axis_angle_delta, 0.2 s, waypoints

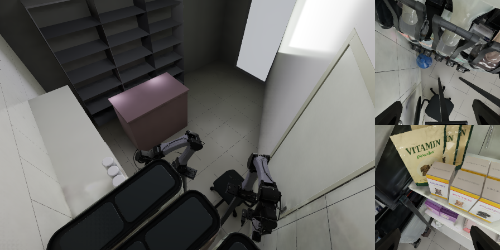R 275 -379 416, 86 8 -51, 6 -100 -6, 92. L 278 273 514, 44 -2 -90, -1 -100 1, 92. Camera 554 42 1526, -59 -25 -77, -39 92 0

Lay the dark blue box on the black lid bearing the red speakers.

right position: 0.8 -0.1 -0.8; rotation: -0.30 -0.91 0.29 6.5
